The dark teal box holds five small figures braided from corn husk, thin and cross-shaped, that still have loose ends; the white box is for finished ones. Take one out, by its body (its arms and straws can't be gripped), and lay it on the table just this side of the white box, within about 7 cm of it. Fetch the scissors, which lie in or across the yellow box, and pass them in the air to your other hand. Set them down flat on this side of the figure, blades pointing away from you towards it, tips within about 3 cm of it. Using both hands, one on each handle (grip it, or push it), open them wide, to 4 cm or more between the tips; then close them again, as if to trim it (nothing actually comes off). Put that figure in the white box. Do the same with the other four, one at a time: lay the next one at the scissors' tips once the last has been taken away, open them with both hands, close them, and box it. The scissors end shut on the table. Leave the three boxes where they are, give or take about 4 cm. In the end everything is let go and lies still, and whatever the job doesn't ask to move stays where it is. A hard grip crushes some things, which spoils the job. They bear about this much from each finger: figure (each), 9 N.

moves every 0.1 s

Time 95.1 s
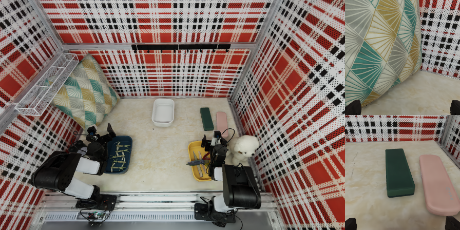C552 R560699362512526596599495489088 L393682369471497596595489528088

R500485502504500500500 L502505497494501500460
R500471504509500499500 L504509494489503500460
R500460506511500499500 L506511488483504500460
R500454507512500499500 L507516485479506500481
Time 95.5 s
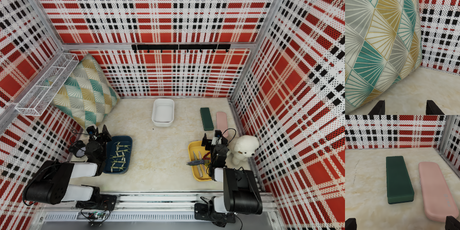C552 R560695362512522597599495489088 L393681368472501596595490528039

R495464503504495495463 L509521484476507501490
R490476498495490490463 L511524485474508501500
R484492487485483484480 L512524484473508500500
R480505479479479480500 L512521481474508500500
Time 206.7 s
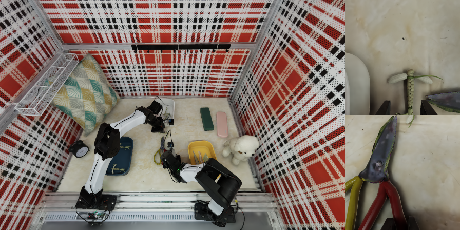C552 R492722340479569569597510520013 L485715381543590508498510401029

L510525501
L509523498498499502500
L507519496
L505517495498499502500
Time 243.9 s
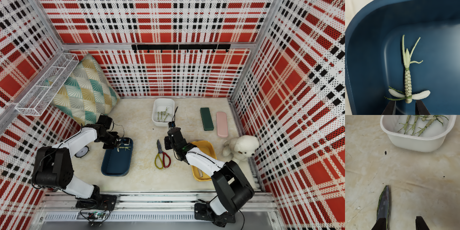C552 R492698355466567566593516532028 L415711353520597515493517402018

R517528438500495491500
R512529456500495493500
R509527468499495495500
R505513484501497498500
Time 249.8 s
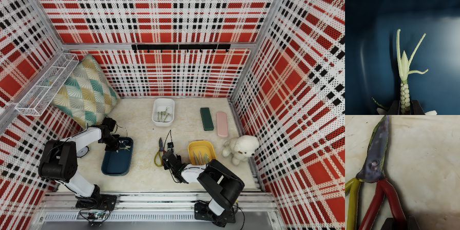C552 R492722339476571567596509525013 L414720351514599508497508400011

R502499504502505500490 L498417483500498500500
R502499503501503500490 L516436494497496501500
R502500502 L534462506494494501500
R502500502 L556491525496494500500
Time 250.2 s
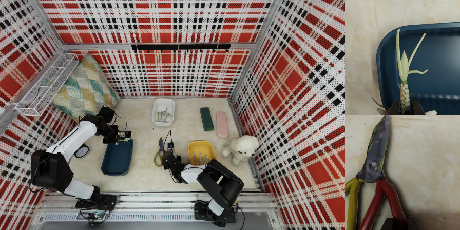C552 R493722339477570567597510523013 L422696354514598514497514401011

R502500502 L566506538500493499500
R502500502 L567510537501494500500
R502500502 L567508536501495500500
R501500502 L565506533500496500500
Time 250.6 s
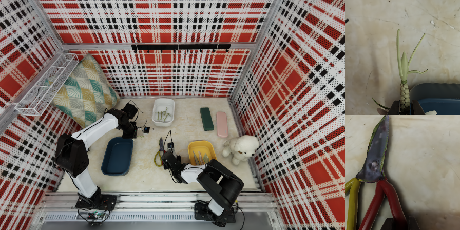C552 R493722339477570567597510522013 L442700361513599510497511401011

R501500502 L562508529498496501500
R501500502 L561510526497497502500
R501500502 L560511524496497503500
L556519526498498502500
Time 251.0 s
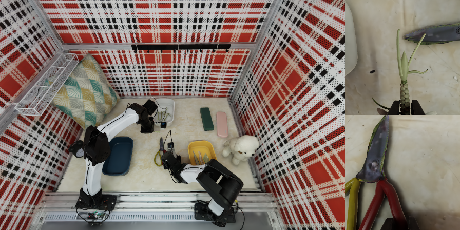C552 R493722339478570568597509522013 L468703373514598511496512401011

L551528528500499500500
L534539524501500500500
L521545522502500499500
L509537515
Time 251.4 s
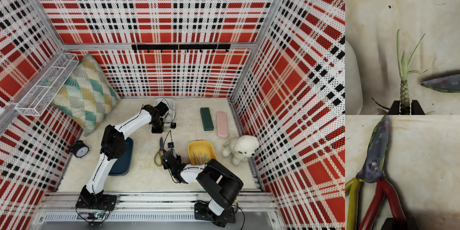C552 R493722339478570568597509521013 L480715378514599510495511401011

L505527513503500499500
L502519508501500500500
L499516505
L498514503
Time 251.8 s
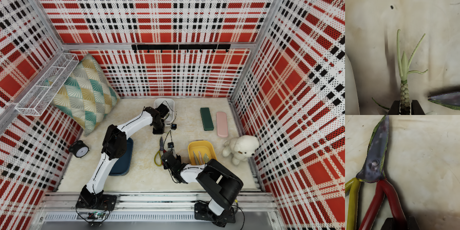C552 R493722339478570568597509521013 L481719379514598511495512401011

L498511503
L499507504
L499506505
L498507503
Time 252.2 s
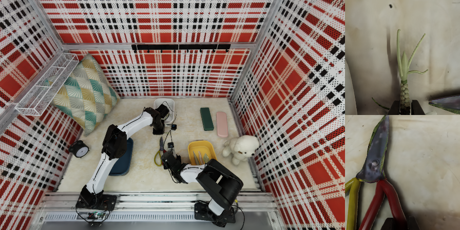C552 R493722339478570568597509521013 L481720379514598511495512401011

L499506502
L499503501
hold
hold
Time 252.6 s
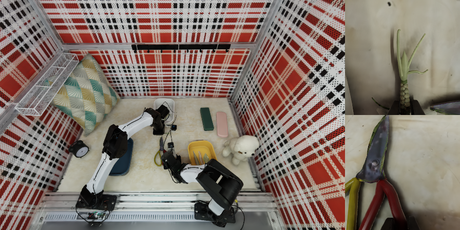C552 R493722339478570568597509521013 L481722380514598511495512401011

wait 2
L499499500
L497499500
L495499498
L492499496
L493497497500500500515
L493498497499500501515
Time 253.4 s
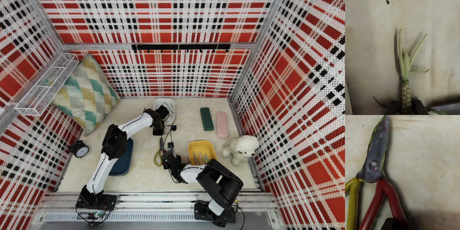C552 R493722339478570568597509521013 L480722380515598513495513401020

L495470496500498499509
L495442492501497498500
L501427496508486485500
L510415504518475472500
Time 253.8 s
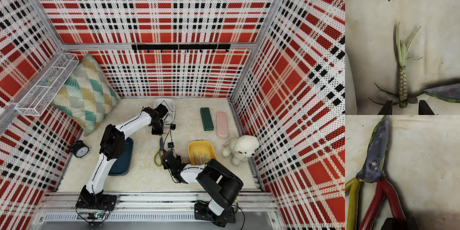C552 R493722339478570568597509521013 L478716377516598513500513401025

L510427495519468467507
L514446492518465465507
L514464484515463464500
L513473477513461463500
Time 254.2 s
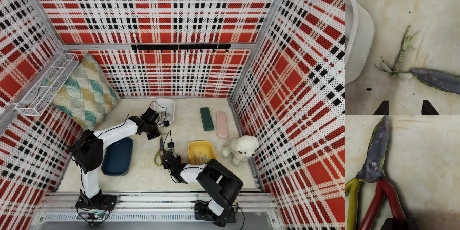C552 R493722339478570568597509521013 L475707368531589532536520409031

L510468470514454459500
L506459470517448455500
L504459464517446452500
L502463459517446452500
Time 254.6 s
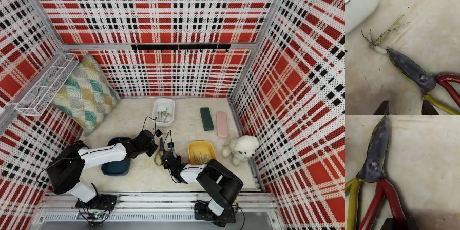C552 R493722339478570568597509521013 L473707349537576554574511434031

L504497469511465468500
L505527480506482484500
L502533496503492494500
L501529499501498499500
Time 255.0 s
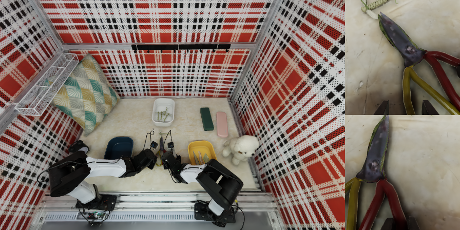C552 R493722339478570568597509521013 L472718339534571562585505448031

L504509501502500497500
L504500502503499496500
L500505500502500499500
L496510498500501502500
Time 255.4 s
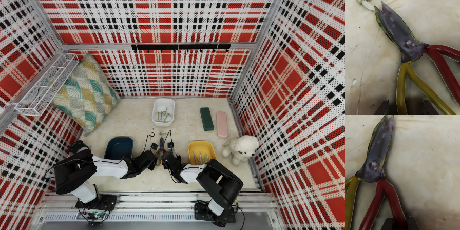C552 R493722339478570568597509522013 L472722339534571562585505448031

L492509501500504502500
L487508503500506504500
L484506506499508503500
L481504509499508504500
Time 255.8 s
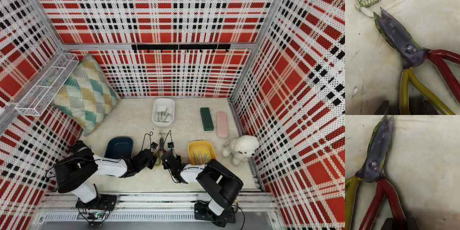C552 R493722339478570568597509522013 L472722341538569561583504444031

L480502511499508503500
L483500510500509503500
L483499512500505502500
L482498513500501502500
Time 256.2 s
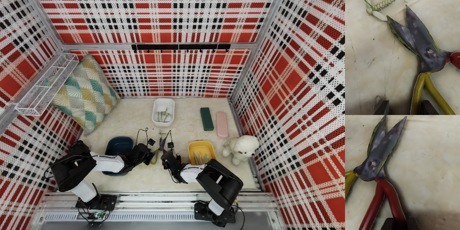C552 R493722339478570568597509522013 L467722347541570559580505440032

L486498509
L491498504
L495498500
L495498499
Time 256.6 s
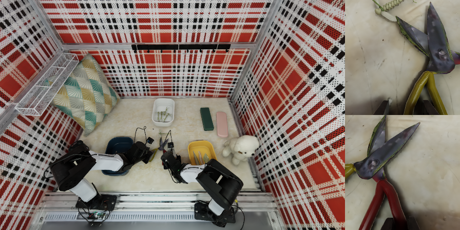C552 R493722339478570568597509522013 L465722349540570559580505440032

L495498499
L495498499
L496498499
L497498499
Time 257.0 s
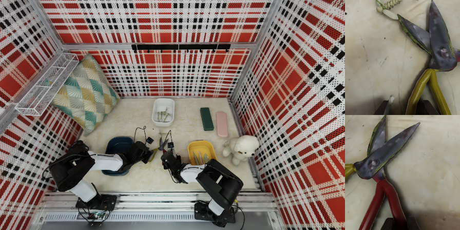C552 R493722339478570568597509522013 L464722348539571559580506440032

L499498500
L500498500
L500498501
L501498501
L501498501
L501498502
L501498502
L501498502
L501498502
L501498502
L506503490491500494493
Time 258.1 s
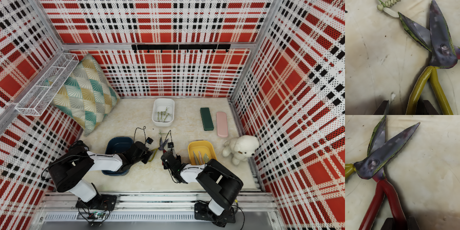C552 R493722339478570568597509522013 L463722348539571559580506440030

L510507478480500490493
L516505472473499485495
L520503470469499483500
L521501474475498486500
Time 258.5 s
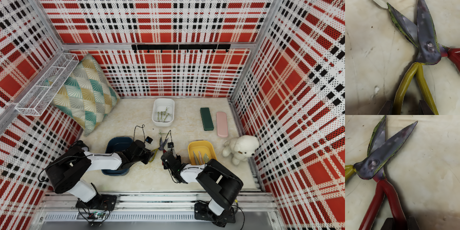C552 R493722339478570568597509522013 L466722344547575546580485442024

L520500478483497490500
L521501477489497494500
L523501476492497496500
L521502478495497499500
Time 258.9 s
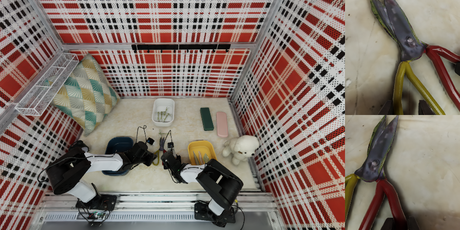C552 R493722339478570568597509522013 L472721338550576541581475446024

L516503484497496501500
L507501496501495503500
L500498505503494504500
L501498505502496503500
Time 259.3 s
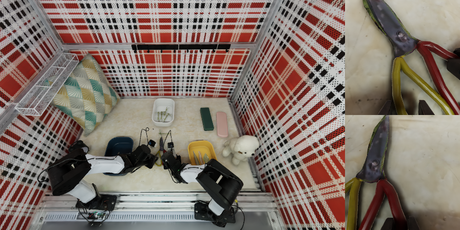C552 R493722339478570568597509522013 L473721336548576544583478449024

L502498504501498502500
L504498502
L505497501
L506497501
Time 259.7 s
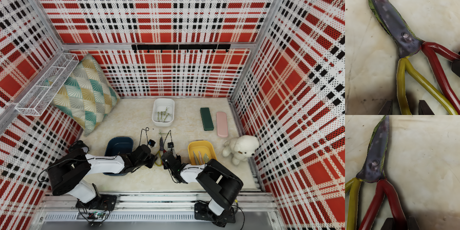C552 R493722339478570568597509522013 L472721337545577545584480450024

L506497501
L505498501
L504500499
L501502498
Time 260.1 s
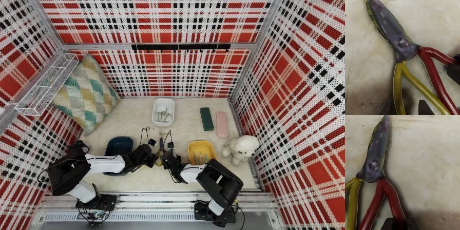C552 R493722339478570568597509522013 L473720338546576546584480450024

L501502499
L500502500
hold
hold
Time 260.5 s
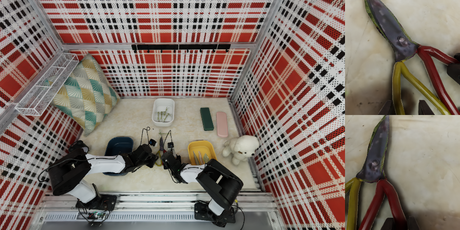C552 R493722339478570568597509522013 L473721337545577545584480450024

hold
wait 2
L505486503503500497505
L509472507506500493505
L511458508507500491500
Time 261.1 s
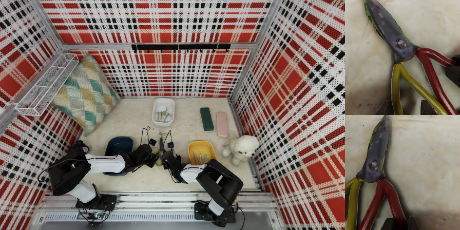C552 R493722339478570568597509522013 L474719338547576546584479450029

L511448508508500490500
L501469501501516504500
L489497492494533520500
L490507509499550523500
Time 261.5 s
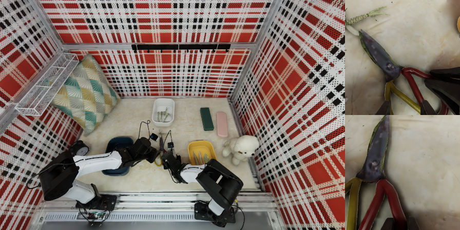C552 R493722339478570568597509522013 L477708340552573545578480441029

L493506527506561519500
L493504538507564514500
L494499539507564512500
L493498535505558510500
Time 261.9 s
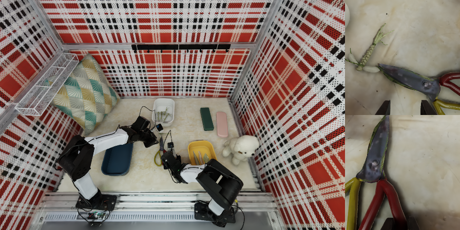C552 R493722339478570568597509522013 L475708359553582523544497410029

L491500529503553510500
L490505525503543508500
L491508523503536506500
L496514514501521502500
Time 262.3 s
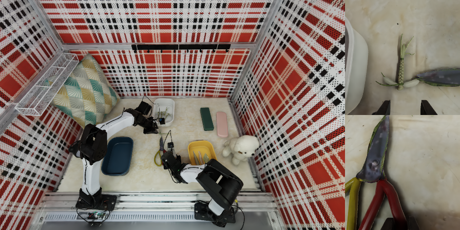C552 R493722339478570568597509522013 L475708378551585509502510400029

L502518509499509499500
L502515499497503498500
L503508497497502497500
L503502497498502497500
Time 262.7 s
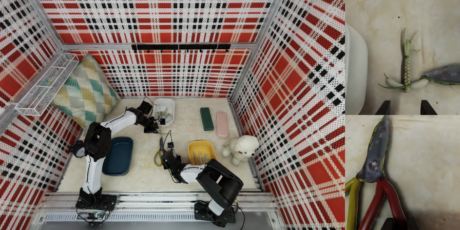C552 R493722339478570568597509522013 L474712379550586507498509400029

L503500497499502497500
L503500497498502497500
L502501497498502497500
L502501497498502497500
